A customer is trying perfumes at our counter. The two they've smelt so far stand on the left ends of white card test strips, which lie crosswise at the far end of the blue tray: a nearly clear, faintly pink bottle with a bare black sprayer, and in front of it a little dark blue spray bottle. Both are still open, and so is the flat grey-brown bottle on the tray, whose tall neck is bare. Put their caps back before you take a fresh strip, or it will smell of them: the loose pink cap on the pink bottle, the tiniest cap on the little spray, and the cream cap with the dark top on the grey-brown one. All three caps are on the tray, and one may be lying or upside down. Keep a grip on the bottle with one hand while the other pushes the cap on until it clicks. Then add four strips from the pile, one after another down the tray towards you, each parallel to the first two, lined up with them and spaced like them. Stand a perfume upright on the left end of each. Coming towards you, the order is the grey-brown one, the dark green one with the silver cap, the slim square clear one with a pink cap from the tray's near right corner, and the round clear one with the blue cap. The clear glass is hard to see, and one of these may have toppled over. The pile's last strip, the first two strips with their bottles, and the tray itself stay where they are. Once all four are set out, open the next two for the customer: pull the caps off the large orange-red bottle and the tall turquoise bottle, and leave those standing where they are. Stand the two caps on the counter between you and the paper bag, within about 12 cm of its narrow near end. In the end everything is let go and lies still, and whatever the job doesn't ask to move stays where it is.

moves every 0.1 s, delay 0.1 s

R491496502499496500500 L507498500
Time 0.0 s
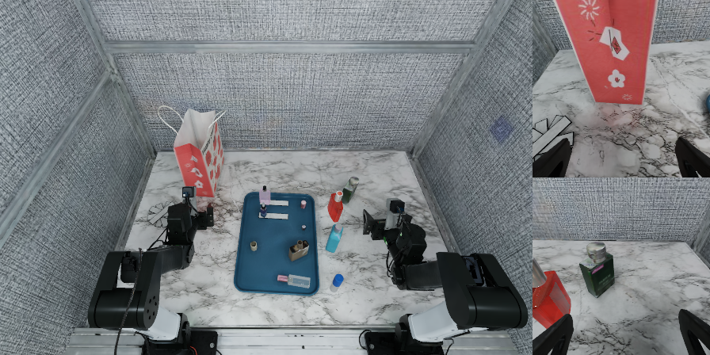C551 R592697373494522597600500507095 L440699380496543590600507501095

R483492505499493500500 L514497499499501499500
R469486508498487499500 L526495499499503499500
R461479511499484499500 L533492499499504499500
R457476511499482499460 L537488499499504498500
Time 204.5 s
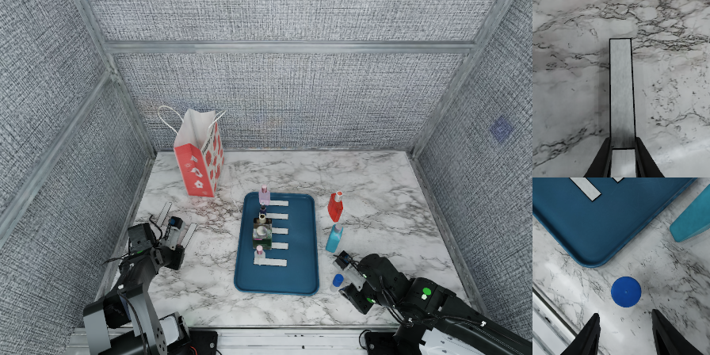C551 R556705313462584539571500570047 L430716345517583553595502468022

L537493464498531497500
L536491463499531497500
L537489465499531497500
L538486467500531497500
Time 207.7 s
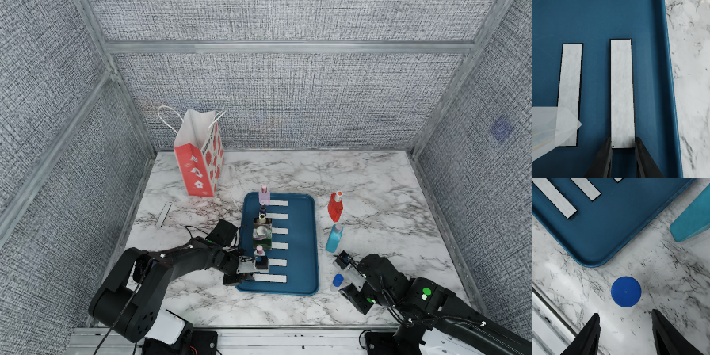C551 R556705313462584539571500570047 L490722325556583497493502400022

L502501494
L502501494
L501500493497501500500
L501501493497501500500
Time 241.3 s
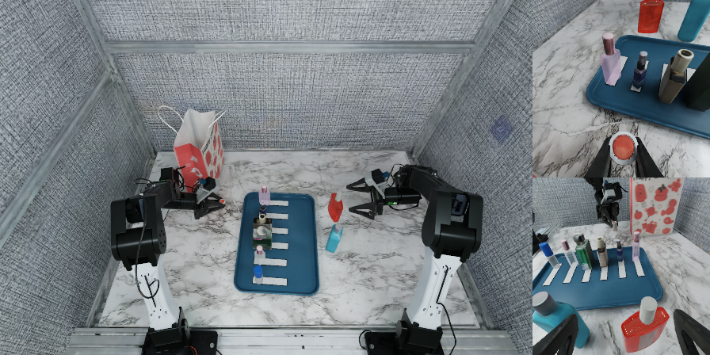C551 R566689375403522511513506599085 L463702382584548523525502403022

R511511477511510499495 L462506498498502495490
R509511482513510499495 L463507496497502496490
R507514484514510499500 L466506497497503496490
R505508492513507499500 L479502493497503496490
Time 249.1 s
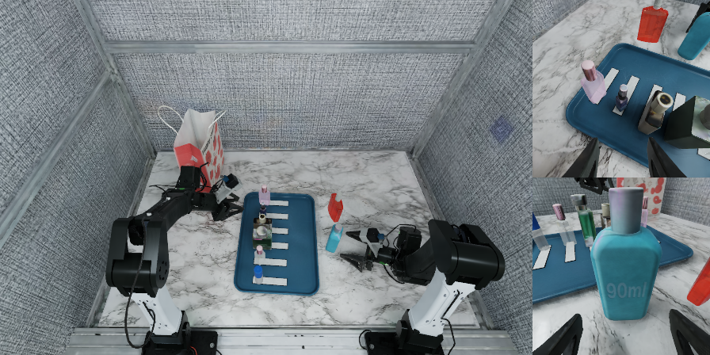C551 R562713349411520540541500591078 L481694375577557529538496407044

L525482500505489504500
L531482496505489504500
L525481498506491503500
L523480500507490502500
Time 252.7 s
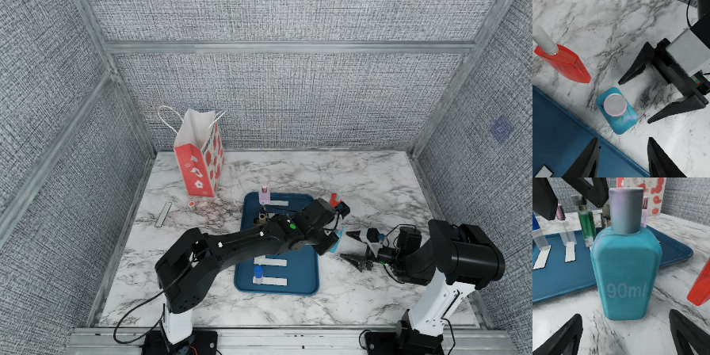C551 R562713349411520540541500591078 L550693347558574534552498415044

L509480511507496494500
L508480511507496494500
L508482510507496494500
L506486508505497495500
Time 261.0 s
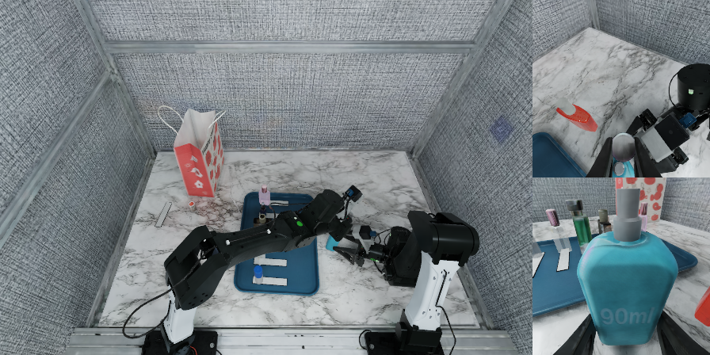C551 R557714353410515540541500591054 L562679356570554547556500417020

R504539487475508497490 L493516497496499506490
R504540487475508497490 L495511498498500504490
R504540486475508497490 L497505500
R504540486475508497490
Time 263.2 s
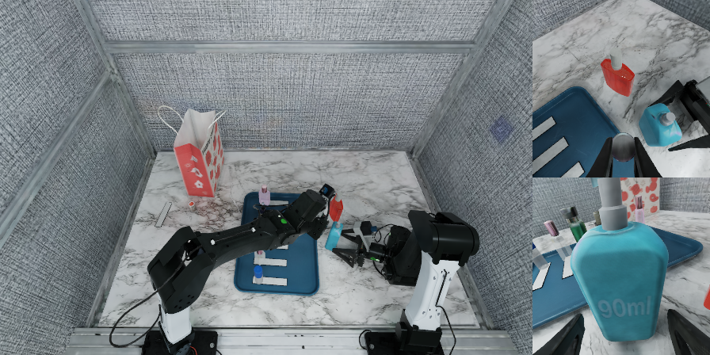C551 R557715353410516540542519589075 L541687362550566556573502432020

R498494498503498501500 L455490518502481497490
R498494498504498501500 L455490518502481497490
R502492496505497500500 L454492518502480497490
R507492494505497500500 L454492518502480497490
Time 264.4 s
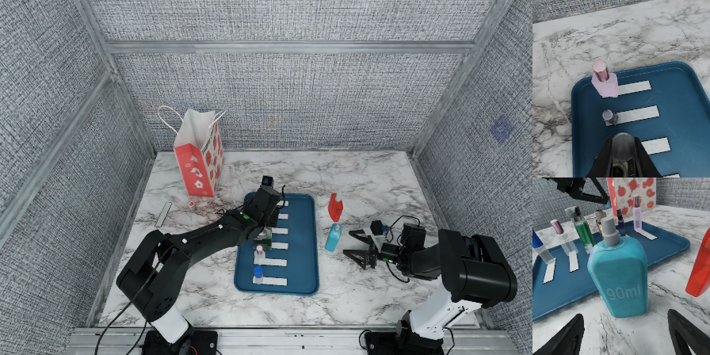C551 R564709349412525542546516587076 L499695375513569571598503478020

R513492491489509484500 L454497511504481497490
R513492492489509484500 L455497510504481497490
R513490492490509484500 L455500510504481498490
R512490492489509484500 L457502510504482498490
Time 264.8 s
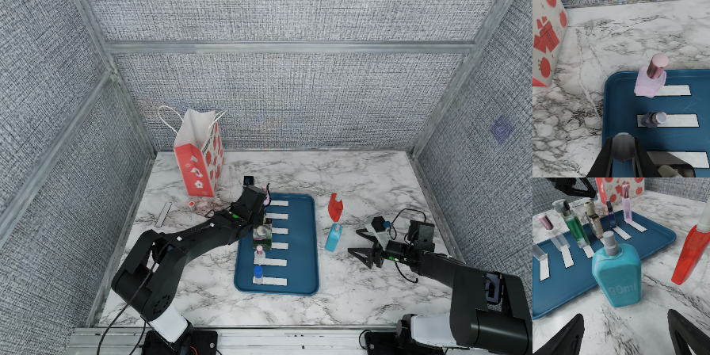C551 R568703347421539547555514582076 L485699378501570572600503496020

R512489491489509485500 L456506509504482498490
R509493493491506488500 L468503507503486499490
R511493493491507489500 L468505508503486499490
R511491493491508488500 L466508510502486499490
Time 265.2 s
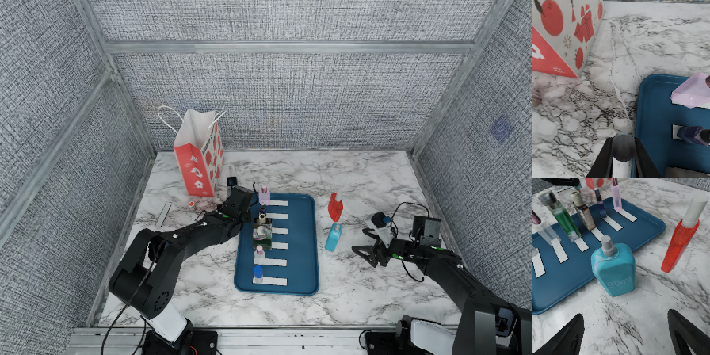C551 R570700346430552549563512577076 L473702380491569572599503511020

R512484493492509486500 L458514510501484500490
R513479493492510485500 L454515513501482500490
R515480492491511485500 L456512516502482499490
R515484491490512486500 L459508518503483499490
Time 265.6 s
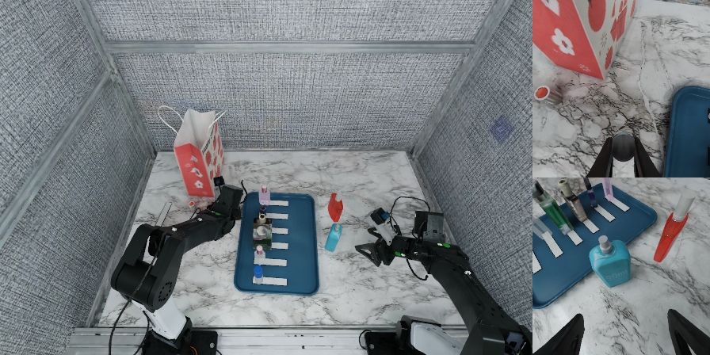C551 R573695344440563550569508572076 L461707383481570569597502525020

R516484490488513486500 L459508518503483499490
R517482489488513486500 L460507520504483499490
R516483490489512488500 L466504519504486499490
R517482489488513487500 L472508515504488500490
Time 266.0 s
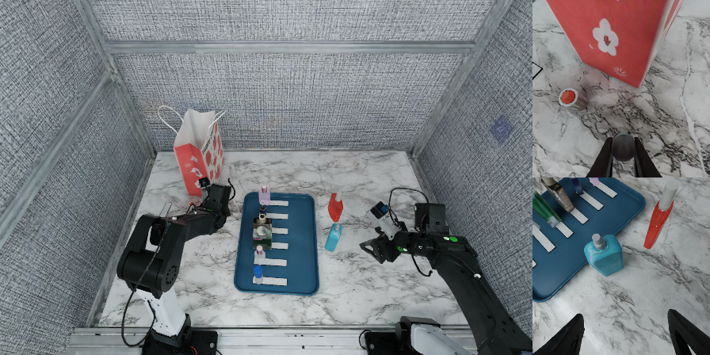C551 R575689343453574548576506564076 L448713387470571564592502540020

R517483488485514486500 L478512511503490500490
R514486491488511489500 L485508509503493500490
R515486491488512489500 L490507506503495500490
R515487489488511489500 L493504505503496500490
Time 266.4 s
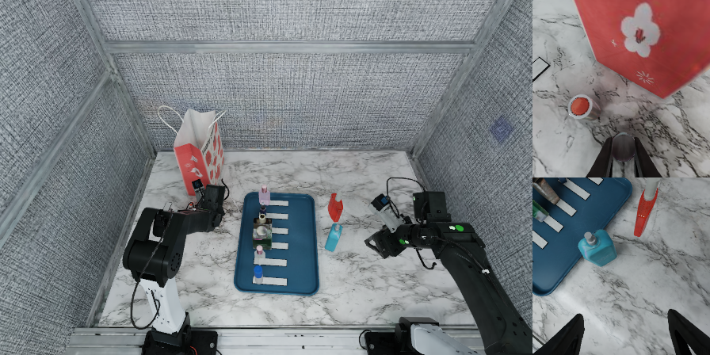C551 R578684341466583544583504556076 L442718389466571562589502546020

R514482490489510489500 L495506503502497501490
R513482492491510491500 L495508500501497501490
R513486491492509492500 L495506500500497501490
R511488491492508493500 L495503500501497501490
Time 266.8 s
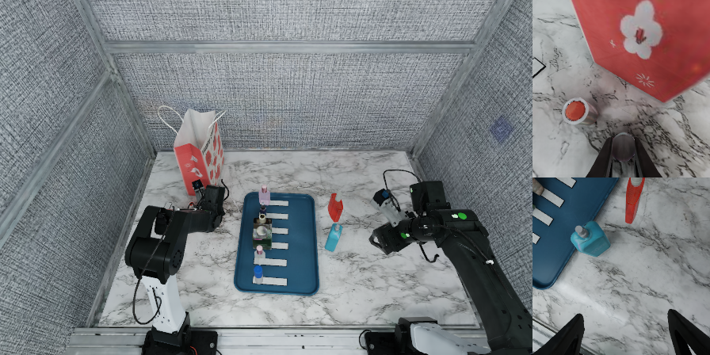C551 R580680340476589538587503549076 L442720390466570563589501546020

R510488492493507494500 L496502501501497501490
R509488494494506494500 L496502501501497501490
R508489494496505495500 L496502500
R507491495497504495500 L497502501
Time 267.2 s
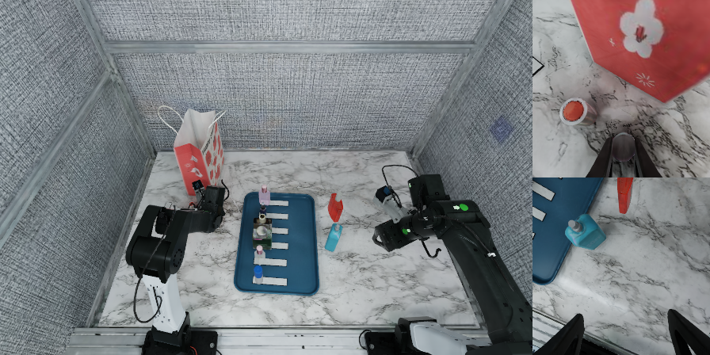C551 R582677339482593533590502544076 L442720390466570563589501546020

R506493495499503496500 L498501502501498500490
R505494497499502497500 L498501502
R504495498 L498500502
R504494499 L498500502
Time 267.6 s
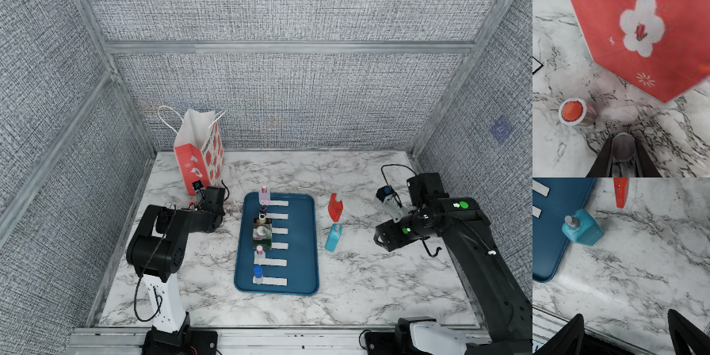C551 R583677338484594531591502542076 L442720390466570563589501546020

R504494500 L498501501
R503494500 L498500501
R502497499 L498499501
L498499501
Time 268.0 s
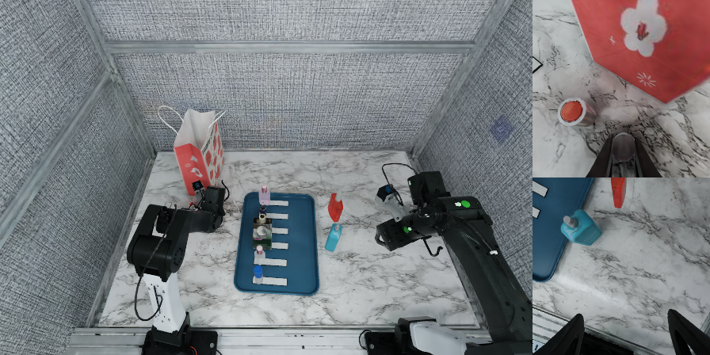C551 R583675338486594531591500541076 L442721390466570563588501547020

hold
hold
hold
hold
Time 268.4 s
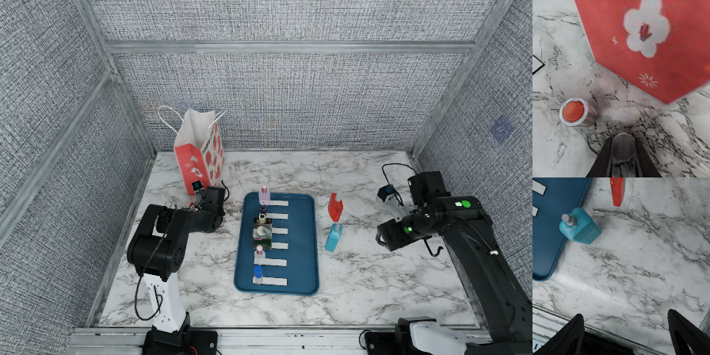C551 R584675337487594531591500541076 L441721391465569563588501548020

L500499501500500500524
L500499501500500500524
L500499500500500500520
hold
hold
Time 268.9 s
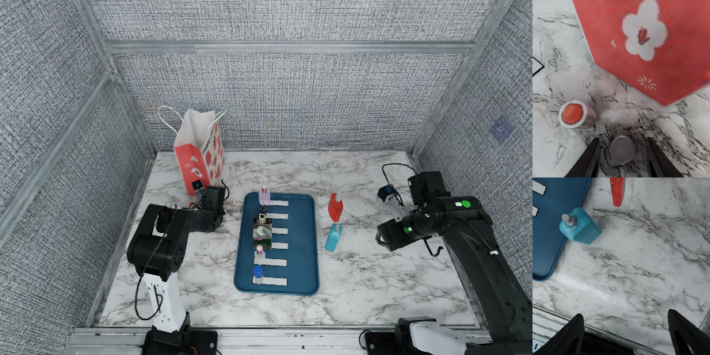C551 R584675337487594531591500541076 L442720391465569563588501548042

hold
L502495493
L504489488500499501500
L509482479497504500500
L513475471495510499500
L513470465494518498500
L513472462491524497500
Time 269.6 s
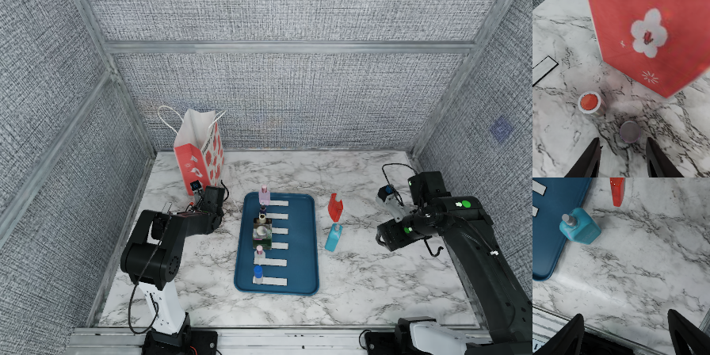C551 R584675337487594531591500541076 L442715386466570563589501547042

L511478458488528497500
L509481456487530498500
L509481456487532498500
L511479457487533498500
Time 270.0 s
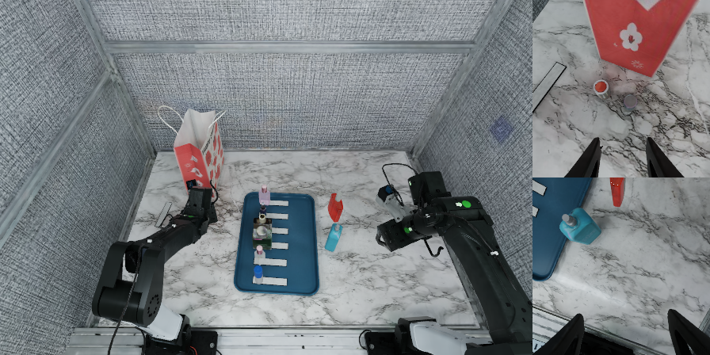C551 R584675337487594531591500541076 L443705378479573565595501530042

L512478457488534498500
L513478456488534498500
L513475456489534499500
L513472458490534499500
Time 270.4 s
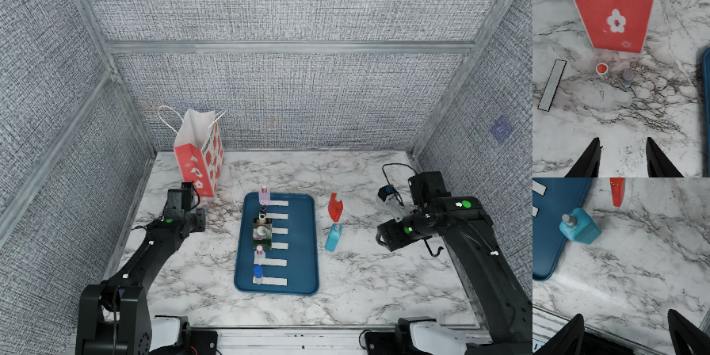C551 R584675337487594531591500541076 L441696365496580560600503502042

L512472457490534499500
L511473456489533499500
L511475458490531499500
L512477460491529499500
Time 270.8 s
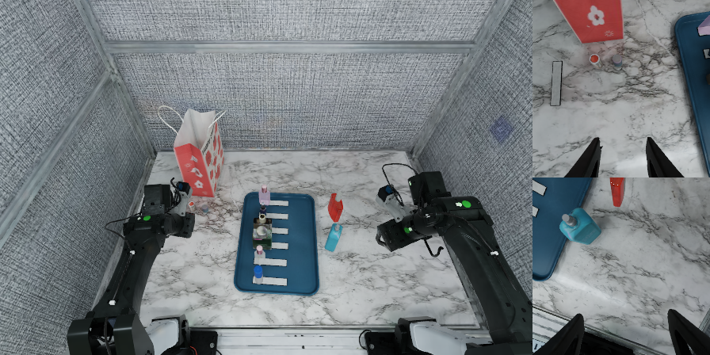C551 R584675337487594531591500541076 L439686355508585552597504478042

L514486470494523498500
L515492478496517497500
L515496486498512496500
L513495491500508496500
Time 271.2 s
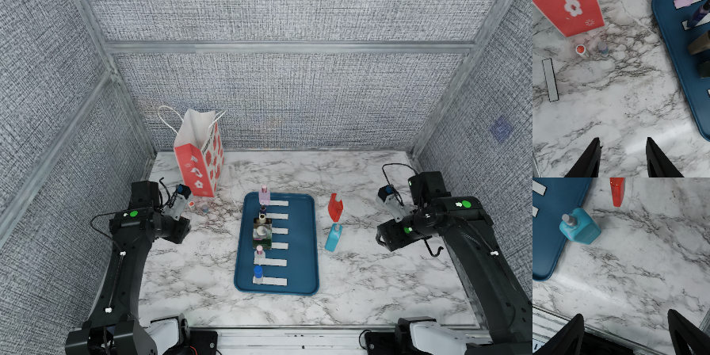C551 R584675337487594531591500541076 L440683348515589544592504461042

L511493495502506496500
L510493497502505496500
L508493498502504497500
L506495499502502498500
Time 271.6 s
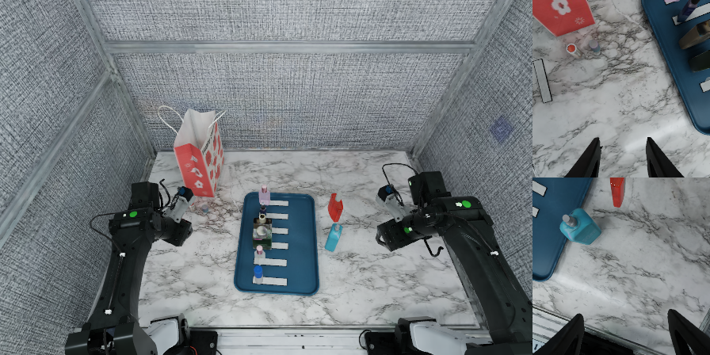C551 R584675337486594531591500541076 L442683347518589542590502457042

L503497499
hold
hold
L500502500
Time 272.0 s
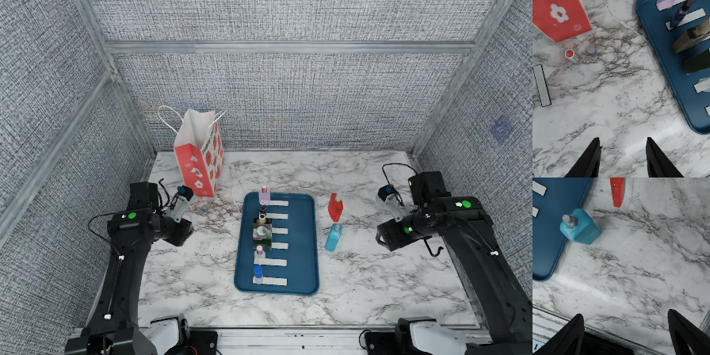C551 R584675337486594531591500541076 L443681346520588544590501456042

L500502500
L500502500
L499502500
L499502500
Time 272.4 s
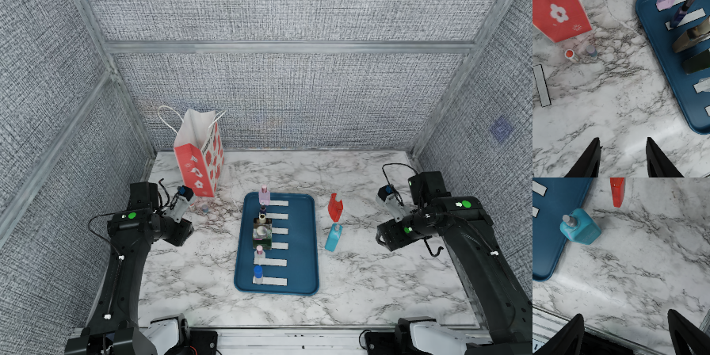C551 R584675337486594531591500541076 L443681346520588544590501456042

L499502500
L499502500
L499502500
L499502500
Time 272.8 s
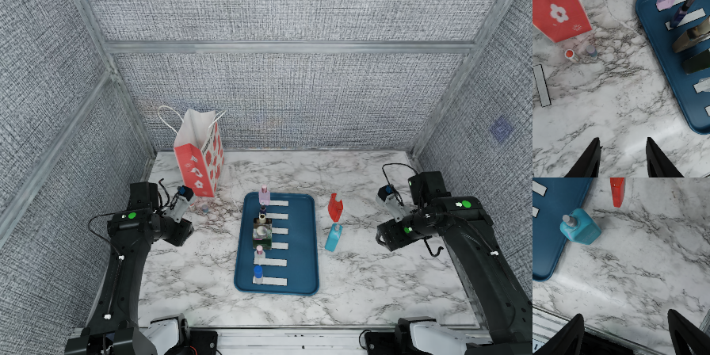C551 R584675337486594531591500541076 L443681346520588544590501456042

hold
hold
hold
hold
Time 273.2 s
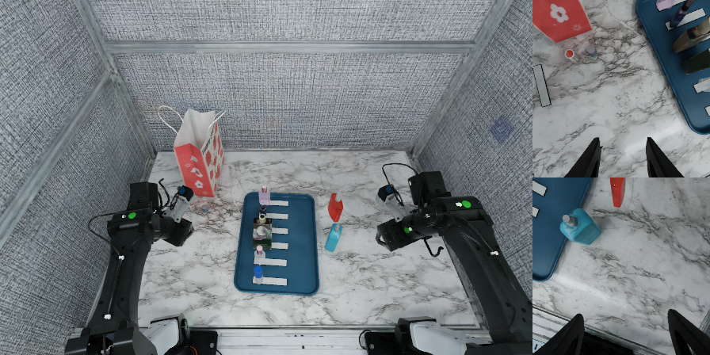C551 R584675337486594531591500541076 L443681346520588544590501456042

hold
hold
hold
hold
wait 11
done
